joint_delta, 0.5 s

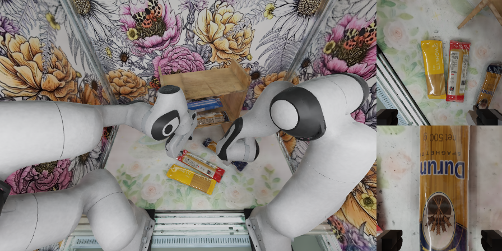R joints 25 15 -2 -162 29 178 -10, 336 -207 51, 2 2 -100, 76 -65 0, 78. L joints -51 -35 12 -160 -5 128 -55, 253 66 297, -9 -17 -98, 88 -47 0, 76. Camera -131 58 881, 65 -1 -76, -1 -100 0

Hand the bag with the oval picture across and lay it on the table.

R424550572520522540472499 L500500500500500500499501
